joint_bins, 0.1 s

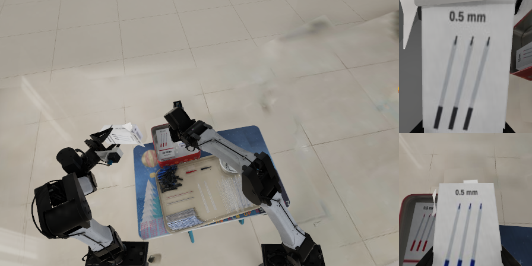R joints 47 137 125 -39 21 23, 456 99 136, 66 19 -72, 29 -96 1, 61. L joints 29 92 29 60 61 70, 379 348 187, 84 -54 -2, -22 -31 -93, 62. Camera -124 13 966, 56 1 -83, 2 -100 0

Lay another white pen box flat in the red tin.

128 129 121 133 128 128 58 128 128 128 128 128 128 56
